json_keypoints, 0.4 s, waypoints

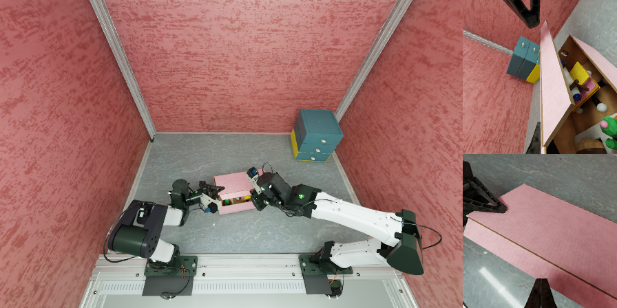R 225 -14 195, 53 44 -73, 64 -77 0, 0. L 268 111 147, 38 -92 -10, -44 -8 -89, 2. Camera -130 85 869, 64 -2 -77, -1 -100 2
{"right": {"points": [161.3, -66.7, 282.1, 218.2, -6.5, 194.7, 230.9, -21.9, 194.6]}, "left": {"points": [223.0, 221.0, 159.4, 263.5, 109.7, 137.1, 273.4, 111.5, 157.2]}}

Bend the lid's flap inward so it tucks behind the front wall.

{"right": {"points": [161.9, -67.9, 276.0, 217.3, -8.0, 187.5, 230.1, -23.3, 187.5]}, "left": {"points": [224.6, 222.1, 159.2, 267.9, 111.9, 137.3, 276.7, 113.6, 155.1]}}
